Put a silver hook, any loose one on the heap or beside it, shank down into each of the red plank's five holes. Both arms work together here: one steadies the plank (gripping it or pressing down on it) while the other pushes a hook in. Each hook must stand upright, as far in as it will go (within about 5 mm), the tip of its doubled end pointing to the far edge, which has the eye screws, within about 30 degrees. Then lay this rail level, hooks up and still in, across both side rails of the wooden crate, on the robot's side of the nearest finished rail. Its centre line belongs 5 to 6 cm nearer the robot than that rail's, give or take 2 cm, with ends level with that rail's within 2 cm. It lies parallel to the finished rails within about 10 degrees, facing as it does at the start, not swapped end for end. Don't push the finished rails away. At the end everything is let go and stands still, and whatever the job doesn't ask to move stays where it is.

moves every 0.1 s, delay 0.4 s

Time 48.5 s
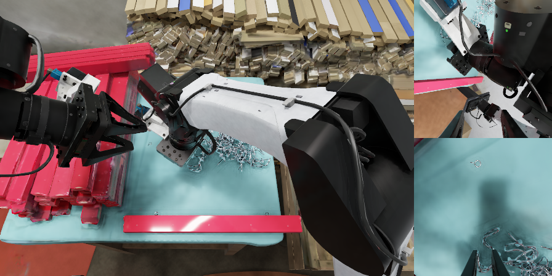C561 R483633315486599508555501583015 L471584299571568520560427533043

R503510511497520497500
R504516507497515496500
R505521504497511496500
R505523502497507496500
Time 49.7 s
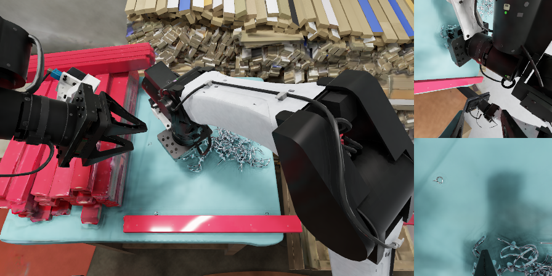C561 R483636319487599510577504563000 L471584299571568520560427533043

R504517500498502496500
R504515500499502496500
R503507501
R501502501
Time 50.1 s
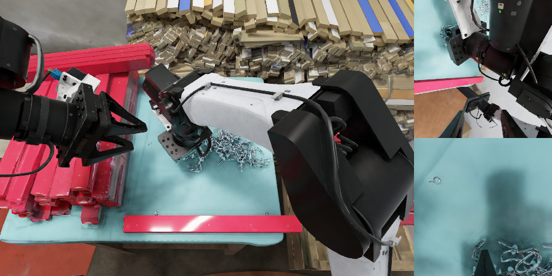C561 R483638319487599510577504563000 L471584299571568520560427533043

R501502501
R501502501
R501502501
R501502501
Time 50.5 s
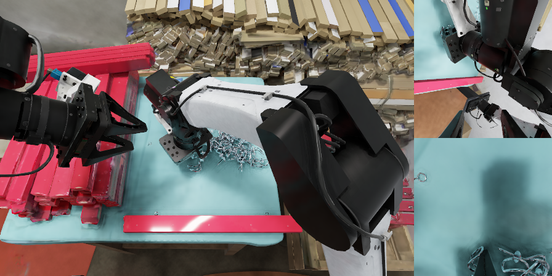C561 R484641318489599508579504562000 L471584299571568520560427533043

R501502501
R501502500
R501502500
R500502500
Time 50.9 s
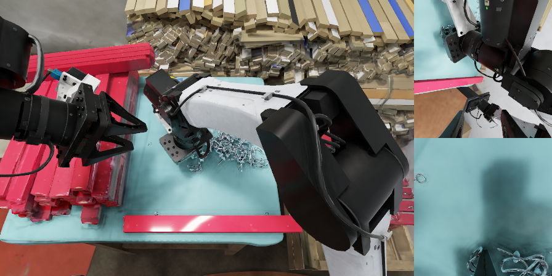C561 R484641319490599509579503561000 L471584299571568520560427533043

R501502500
R500502499
R499502498
R498502496
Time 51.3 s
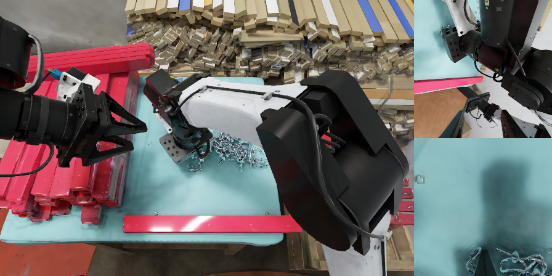C561 R484641319490599509579502561000 L471584299571568520560427533043

R497502495
R494503495
R491503495
R488503497
R484503498498500502500
R482503498497499503500
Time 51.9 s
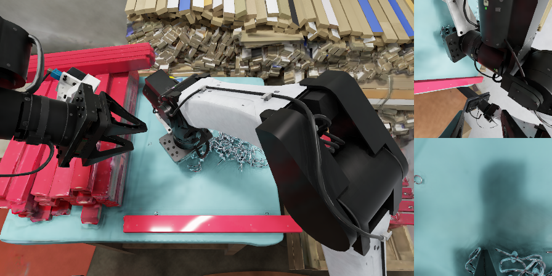C561 R484641319491599510579501561000 L471584299571568520560427533043

R482503496497499503500
R482503495496499503500
R482503494496499502500
R481503494496499503500
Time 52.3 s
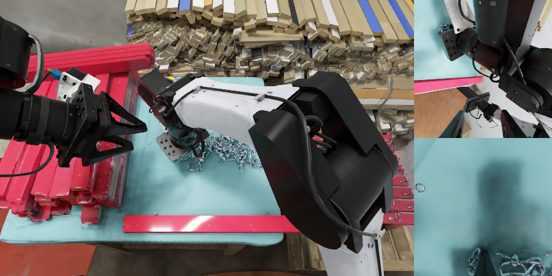C561 R482641321492599512579499561000 L471584299571568520560427533043

R482503493496499503500
R485503492496499503500
R486503491496499502500
R490502491495499503500
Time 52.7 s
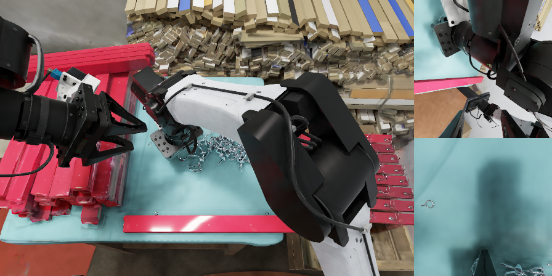C561 R479640323493599513579498561000 L471584299571568520560427533043

R492501490495499503500
R495497490495499503500
R497494490495499503500
R499487489496498503500
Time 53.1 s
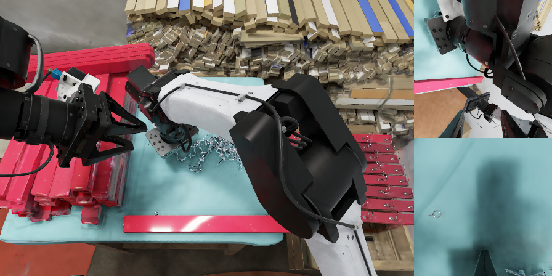C561 R477641323493599513579497561000 L471584299571568520560427533043

R500480489496497503500
R504476485497490503514
R509473482497482504513
R513472477498475504517
R513472477499471506507
R507472485501475507500
R501473491502480508500
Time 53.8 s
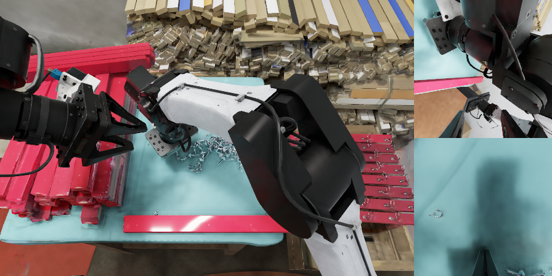C561 R478640322494599512576497565012 L471584299571568520560427533043

R494474496502487509500
R493476496501491508500
R493477497501495508500
R493477498501497508500
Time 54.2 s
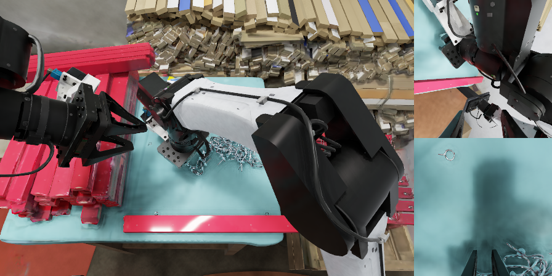C561 R485639316494599508559497581019 L471584299571568520560427533043

R493476497500498508500
R493476497500498508500
R494478498500498507500
R497485497500499504500
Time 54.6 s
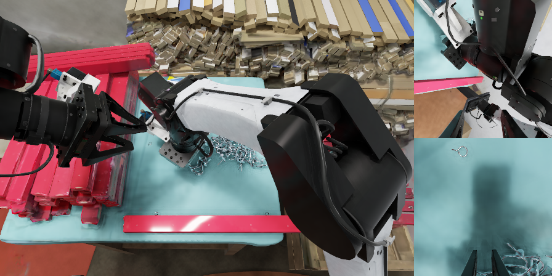C561 R484639316493599508555497584019 L471584299571568520560427533043

R499494497
R501501497
R501502498
R501502499
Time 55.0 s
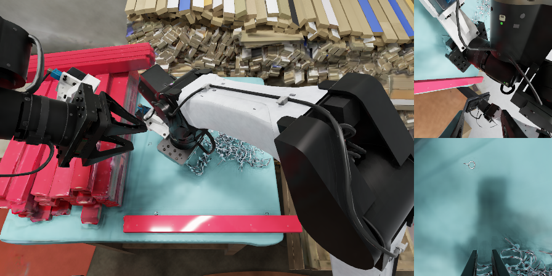C561 R482633316485598510553500585019 L471584299571568520560427533043

hold
hold
hold
hold
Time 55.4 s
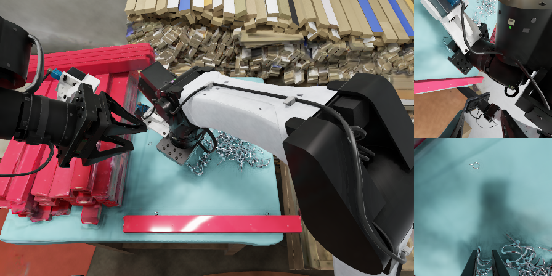C561 R483633315486599508553501585019 L471584299571568520560427533043

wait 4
R504499501500492500500 L500500498504497501500
R507496501500484501500 L501500496509495502500
R515492502500466502500 L502502490519491505500
R522487501499452503500 L503501489527487508500
R527484500499438505493 L501499495527486508500
R528481498499429506493 L498496506523485506500
R525480498500424508495 L495496516515487503500
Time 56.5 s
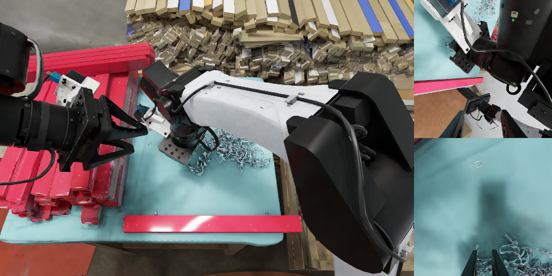C561 R484633316485599507543500590019 L472585296569567525561426530043

R522483498500421509500 L494501518507490502500
R518495494498431508500 L494500515504493501500
R516509489496441505500 L496498512504495501500
R510518486495459503500 L497499509503496500500
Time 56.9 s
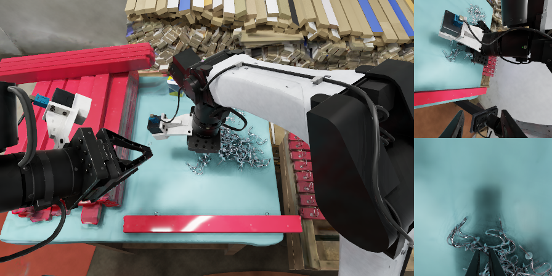C561 R495630319483598495486502599013 L474584290562563547564425517043

R505519487495474502500 L498499508503497500500
R501512490496486502500 L499500506503498500500
R501509491495493502500 L499500504
R501508492495496501500
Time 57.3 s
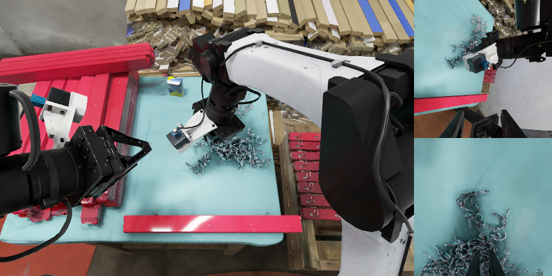C561 R500630320484598486433499574012 L473584293559563551564425519043

R501508492495498501500
R501508492495499500500
R501508492495499500500
R501506493496499500500
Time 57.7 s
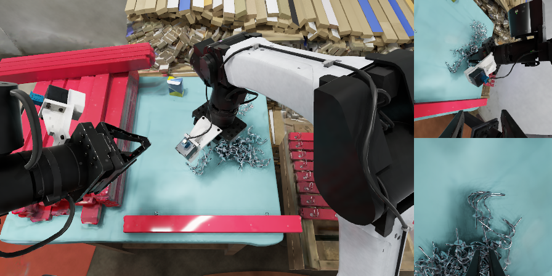C561 R500631319484598485425498566012 L473585294558562553563425518043

R501504495497500500500
R501501496
R501500498
R501500498
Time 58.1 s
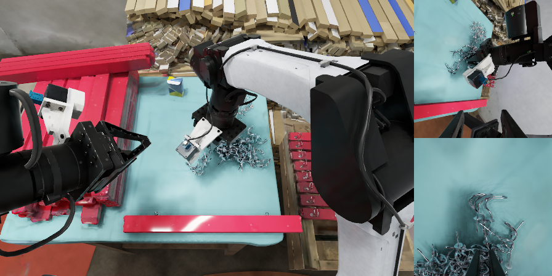C561 R500633318484597483424500565012 L473584295558562553563425518043

hold
hold
hold
hold
